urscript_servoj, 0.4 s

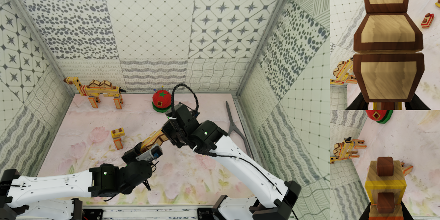R joints 45 73 82 -55 8 83, 264 -78 281, 56 39 -73, -45 -60 -66, 31. L joints -77 75 57 -25 -56 10, 210 19 230, 89 -22 -40, -45 -59 -67, 49. Camera -107 -68 869, 63 0 -77, -1 -100 0
servoj([0.7909, 1.2816, 1.4396, -0.9650, 0.1314, 1.4527]) # right
rq_move(168) # right
servoj([-1.3490, 1.3049, 0.9997, -0.4412, -0.9734, 0.1679]) # left
rq_move(117) # left

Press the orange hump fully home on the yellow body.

servoj([0.7920, 1.2783, 1.4254, -0.9733, 0.1363, 1.4520]) # right
rq_move(118) # right
servoj([-1.3498, 1.3066, 1.0106, -0.4280, -0.9920, 0.1583]) # left
rq_move(255) # left
